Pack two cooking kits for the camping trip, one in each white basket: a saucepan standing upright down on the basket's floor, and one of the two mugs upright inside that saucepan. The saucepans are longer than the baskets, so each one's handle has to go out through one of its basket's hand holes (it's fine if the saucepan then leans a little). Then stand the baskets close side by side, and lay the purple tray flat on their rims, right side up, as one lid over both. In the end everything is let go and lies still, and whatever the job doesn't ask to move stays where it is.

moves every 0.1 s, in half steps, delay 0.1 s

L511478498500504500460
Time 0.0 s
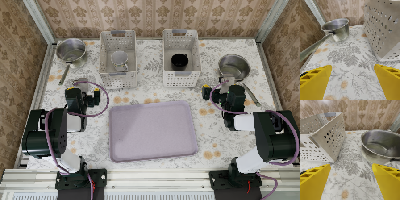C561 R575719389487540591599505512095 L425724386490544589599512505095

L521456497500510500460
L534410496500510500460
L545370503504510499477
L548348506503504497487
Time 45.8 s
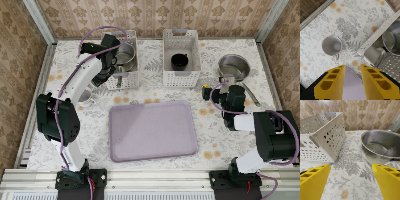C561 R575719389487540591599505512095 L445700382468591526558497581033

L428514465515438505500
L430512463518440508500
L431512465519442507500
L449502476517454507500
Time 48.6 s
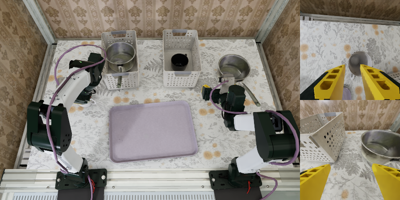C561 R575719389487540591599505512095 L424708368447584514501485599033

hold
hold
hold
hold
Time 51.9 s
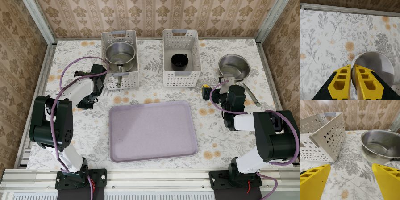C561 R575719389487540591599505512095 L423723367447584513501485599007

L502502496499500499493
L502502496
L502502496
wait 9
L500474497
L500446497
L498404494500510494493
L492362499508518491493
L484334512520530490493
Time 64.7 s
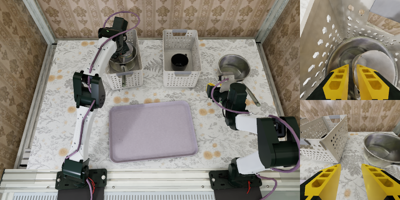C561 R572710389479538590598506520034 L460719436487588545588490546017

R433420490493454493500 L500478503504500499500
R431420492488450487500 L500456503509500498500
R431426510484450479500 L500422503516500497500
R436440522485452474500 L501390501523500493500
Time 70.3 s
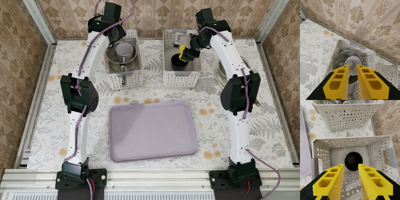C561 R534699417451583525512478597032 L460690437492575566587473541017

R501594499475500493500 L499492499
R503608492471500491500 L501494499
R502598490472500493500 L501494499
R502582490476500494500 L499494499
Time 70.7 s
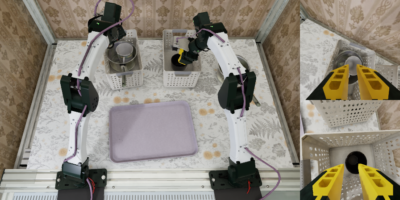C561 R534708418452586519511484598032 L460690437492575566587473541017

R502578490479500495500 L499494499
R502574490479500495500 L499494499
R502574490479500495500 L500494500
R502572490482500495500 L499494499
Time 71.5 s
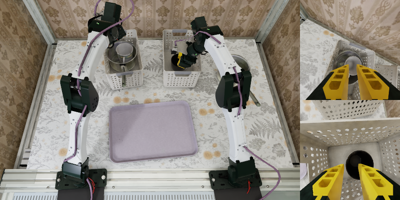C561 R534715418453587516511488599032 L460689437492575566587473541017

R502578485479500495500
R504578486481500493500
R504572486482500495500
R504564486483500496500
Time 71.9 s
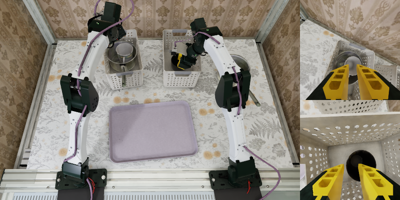C561 R534717418454587514511490599032 L460689437492575566587473541017

R502562487485500495500
R502558487485500495500
R502556490485500495500
R502552490486500496500
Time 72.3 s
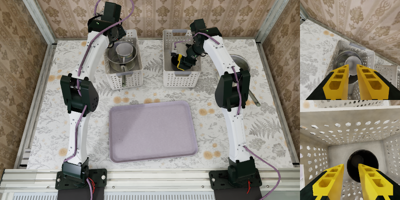C561 R534720418454588512511493599032 L460689437492575566587473541017

R502536490489500497500
R500506494
R500492497
R500490497
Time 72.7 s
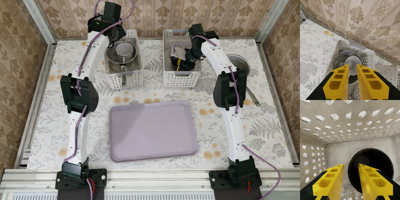C561 R535726417455589508511497599032 L460689437492575566587473541017

R499490499
R500494500
hold
hold
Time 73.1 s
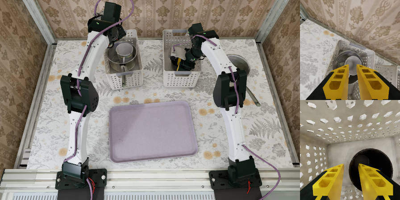C561 R534725416455589507511497599032 L460689437492575566587473541017

hold
hold
hold
hold
R501500501501502499467
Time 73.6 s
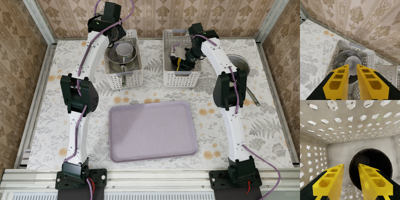C561 R534725416455589507511497599032 L460689437492575566587473541017

R501500501501502499467
R500500500503500500488
R500500500501500501494
R500500500501500501494
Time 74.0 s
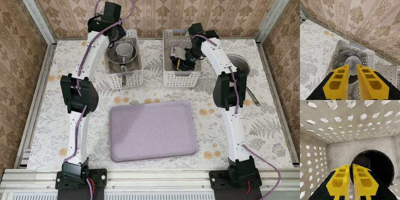C561 R535725416456589508511497599006 L460689437492575566587473541017

R500500500500500500494
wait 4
R500474500504500502494
R500448500507500502494
R500406500518500505494
R500362503528500507494
R500320503539500511494
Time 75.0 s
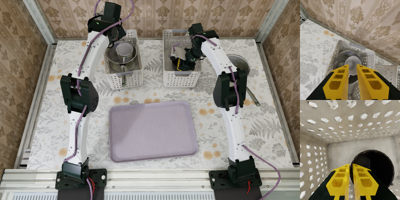C561 R535723415456590507511497599006 L460689437492575566587473541017

R497334508539500511494
R497326508543500512494
R497332511545500514494
R495326512547500514494
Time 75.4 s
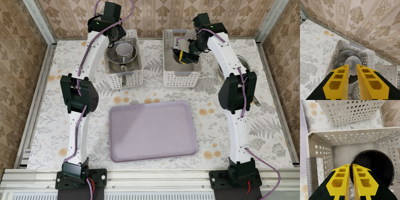C561 R535703415453586520511483598006 L460689437492575566587473541017

R494356514540500512494
R503346503543498512494
R512334492547498514494
R510350494543498512494
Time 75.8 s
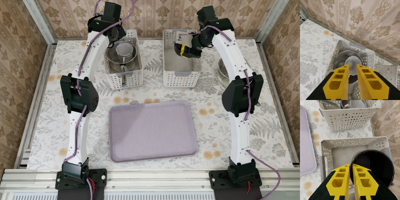C561 R535691414451583528512475596006 L460689437492575566587473541017

R520376477538496509494
R532410469531496508494
R547444453521496505494
R554448452520496504494
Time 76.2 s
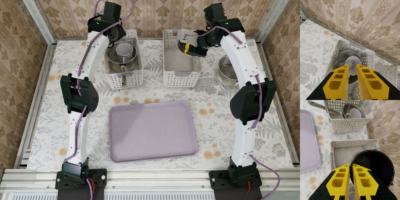C561 R540685405451582531512471595006 L460689437492575566587473541017

R542438466525494507494
R539434465528494507494
R536436460528492507494
R543442452524492506494
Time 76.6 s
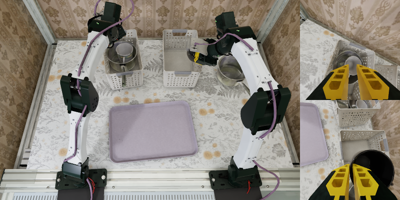C561 R549686396453583530512472595006 L460689437492575566587473541017

R546446449522492507494
R547450448521494505494
R545458442518494505494
R540474443515494505494
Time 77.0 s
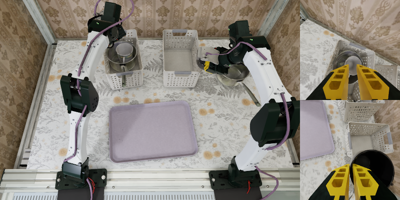C561 R558685386454584531513472595006 L460689437492575566587473541017

R536490444510492505494
R534504448505492503494
R528518459501494504494
R525530465496494504494
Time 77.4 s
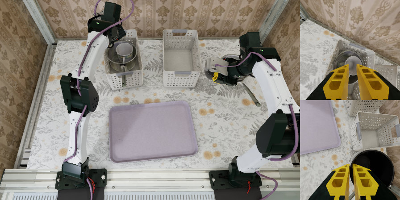C561 R566692376456586527513476596006 L460689437492575566587473541017

R520536471493494504494
R517542480493494504494
R514550485490494504494
R512560489487496503494
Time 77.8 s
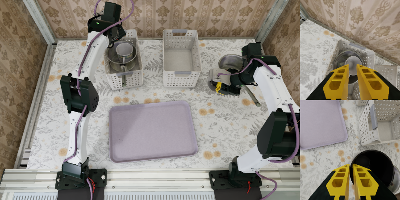C561 R570702370457588517512487598006 L460689436492575566587473541017

R508540503494496502494
R510544505494496502494
R510542505497498503494
R513550502496498501494
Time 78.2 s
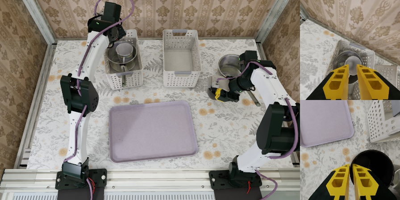C561 R571711368456589510512494599006 L460689436492575566587473541017

R510538505
R506528510
R505522517507498502494
R503522516507498502494
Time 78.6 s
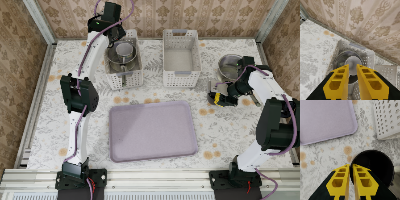C561 R571718366457590507511498599006 L460689436492575566587473541017

R505520514
R505516514
R503512516
R503512516
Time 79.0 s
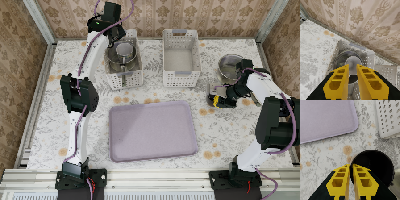C561 R572722366457590507511498599006 L460689436492575566587473541017

R505512514
R503512513
R503506513
R503500513
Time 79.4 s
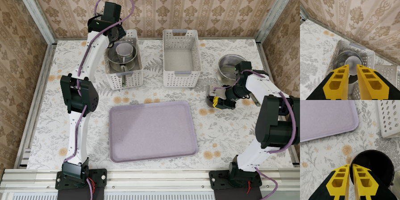C561 R572725366457590507511498599006 L460689436492575566587473541017

R503496513
R502496511
R504496510
R502496509
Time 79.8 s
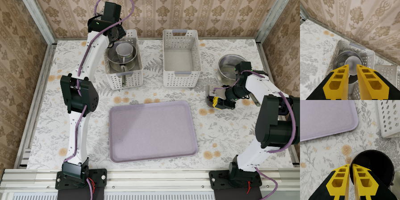C561 R572725367457590508511497599006 L460689436492575566587473541017

R502496509
R499494508
R498492507
R497492508
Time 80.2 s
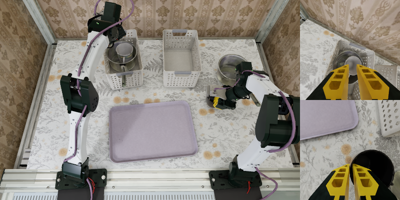C561 R572725367457590508511497599006 L460689436492575566587473541017

R497492508
R497492508
R497492508
R498492507
R498494504
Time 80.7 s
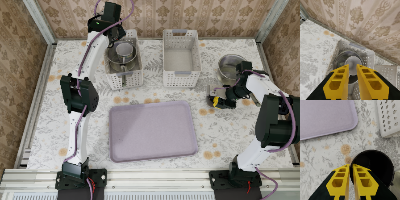C561 R572725367456590508511496599006 L460689436492575566587473541017

hold
hold
hold
R500500500499500501514
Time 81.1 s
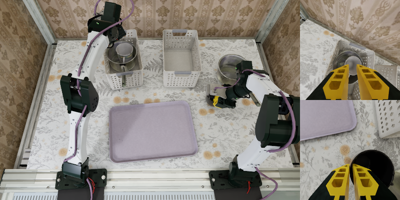C561 R572724368456589509511495599006 L460689436492575566587473541017

R500500500499500501509
R501500499497500500506
R502508490
R502510490495500497500
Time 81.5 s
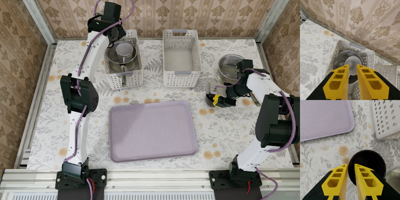C561 R572723369455589510511494599015 L460689436492575566587473541017

R502510490
R502510490
R502508490
R502506490
R502480490
R502452490
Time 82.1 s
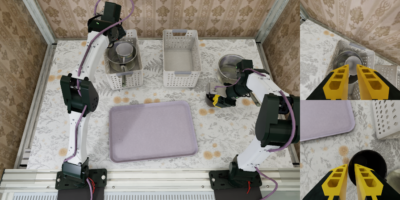C561 R572724369455589509511495599015 L460689436492575566587473541017

R507420499497508497500
R513392512499514496500
R529412520496528493500
R542440524492542491500
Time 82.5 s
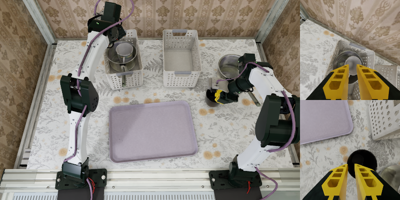C561 R573713372456589510514496599015 L460689436492575566587473541017

R552472523488552492500
R555488529486558491500
R556496539489560491500
R558502545489560491500
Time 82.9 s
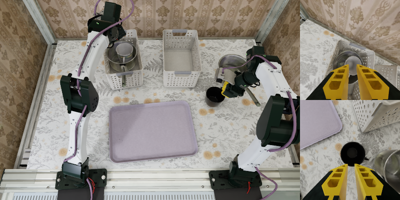C561 R580710375463592514537501593015 L460689436492575566587473541017

R561502548493560493500
R565500555498562491500
R566496556501562492500
R567496561502562490500
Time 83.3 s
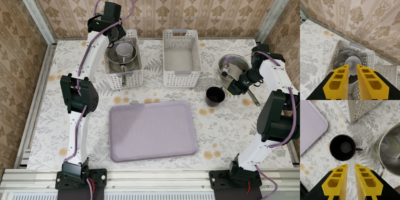C561 R589712380470594517561505579015 L460689436492575566587473541017

R569494559503562492500
R567494558505560490500
R552492547506546492500
R548492543507542493500
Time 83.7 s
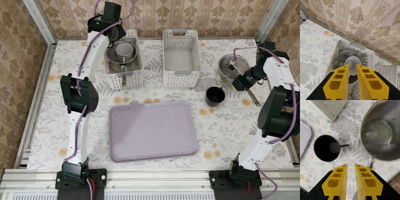C561 R597713385478595520579506561015 L460689436492575566587473541017

R546490542507538493500
R547490541509536492500
R544490541510532494500
R539490535510528494500
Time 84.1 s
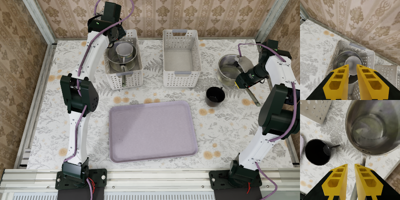C561 R601714387482596522587505549015 L460689436492575566587473541017

R536488535510526494500
R535488536510524494500
R535488536510524494500
R535488536510524494500
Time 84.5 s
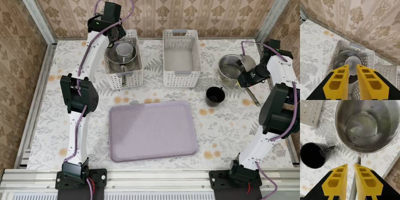C561 R604714388484596523591505541015 L460689436492575566587473541017

R531488532510518494500
R525486528510514494500
R521486527512510492500
R518486527512508492500
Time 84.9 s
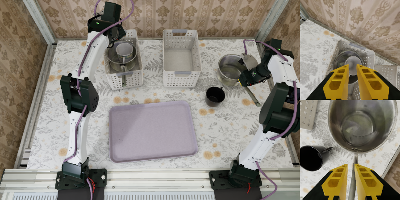C561 R605715389486596524593505536015 L460689436492575566587473541017

R518486527510508494500
R517486525510508494500
R514488522509506495500
R510492515507504496500
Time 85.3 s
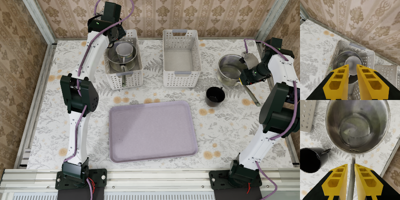C561 R607713391489596527594502534015 L460689436492575566587473541017

R507496507
R504498504
hold
hold
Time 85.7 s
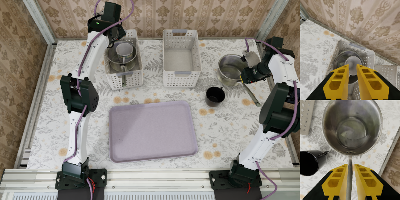C561 R608713393490595529594500533015 L460689436492575566587473541017

hold
R499522499500502500525
R497544497500504500525
R498564494499504501513
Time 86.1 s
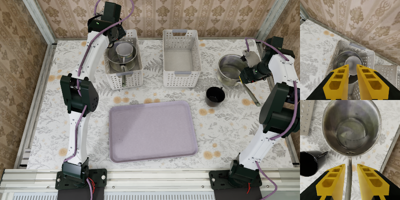C561 R608714394491595531595499532039 L460689436492575566587473541017

R495576488
R495556491
R495552494
R496548493
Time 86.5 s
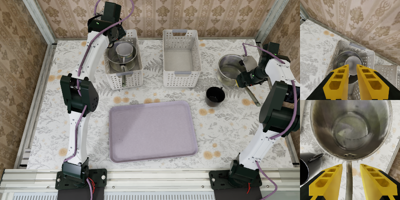C561 R608721393491595531595499531039 L460689436492575566587473541017

R494552490
R494546487
R494542487
R494538487
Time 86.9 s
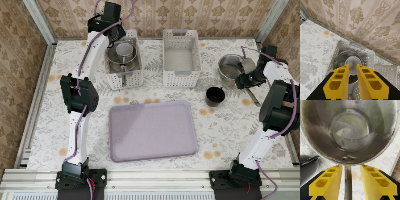C561 R608725394491595531595499531039 L460689436492575566587473541017

R492540485
R493544483493500501500
R493544483493500501500
R493542483494500502500
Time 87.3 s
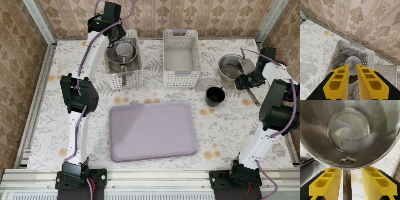C561 R609728394492594532595498531039 L460689436492575566587473541017

R491534484494498502500
R491528484494498502500
R491526484493498504500
R491524481493498504500
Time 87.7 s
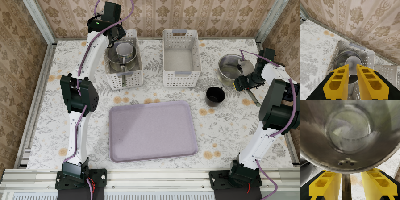C561 R609729394492594532595498531039 L460689436492575566587473541017

R491524481493498504500
R490520482494498502500
R492512488
R495506497
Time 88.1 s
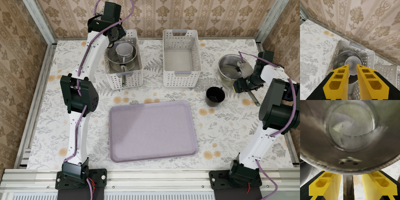C561 R608732392491595529595500531039 L460689436492575566587473541017

hold
hold
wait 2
R497498500500500500460
R499500499499500501460
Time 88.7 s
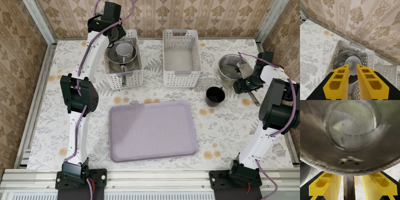C561 R608732392491595529595500531016 L460689436492575566587473541017

R499500499500500500483
R501500499500500500489
R500500500500500500489
R500500500500500500489
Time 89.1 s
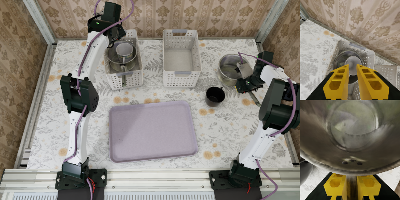C561 R608732392490595529595500531011 L460689436492575566587473541017

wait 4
R495488483491500502490
R491478465483500505490
R491454465483502505490
R492432467484502503490
R498410483492504497490
R507390502505506490490
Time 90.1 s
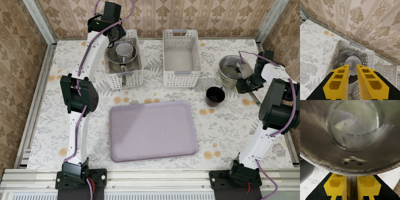C561 R607730388489597521595505531011 L460689436492575566587473541017

R504370529522510480490
R498350552540514473490
R496356559543512476490
R501368558542508484490
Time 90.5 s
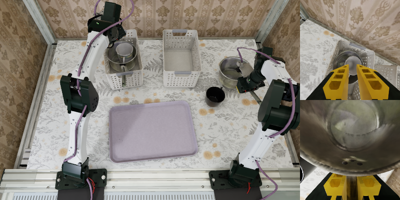C561 R605724387497598518596498528011 L460689436492575566587473541017

R496360562549512483490
R486350563556516479490
R489354560555514481490
R491368559552508486490
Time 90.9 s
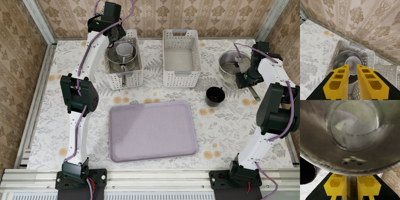C561 R602716390504597525596490525011 L460689436492575566587473541017

R488370556556512488490
R480364555560516487490
R467348559569520487490
R471354561566514490490
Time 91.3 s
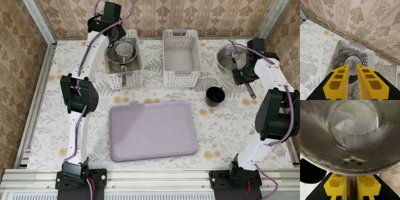C561 R598711391509594532596484521011 L460689436492575566587473541017

R469350568570514491490
R469352573573518494490
R485366564565518495490
R473354569570518497490
